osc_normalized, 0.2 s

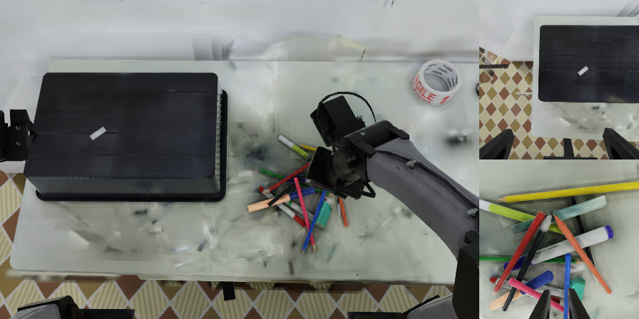R 279 -167 68, 11 7 -99, -36 -93 -11, 19. L 270 354 312, 47 2 -88, 2 -100 -1, 92. Camera 9 -4 877, 37 1 -93, 1 -100 -1

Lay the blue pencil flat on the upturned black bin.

[0.002, -0.001, 0.003, 0.000, 0.000, 0.000, 0.61, 0.000, 0.000, 0.000, 0.000, 0.000, 0.000, -1.00]
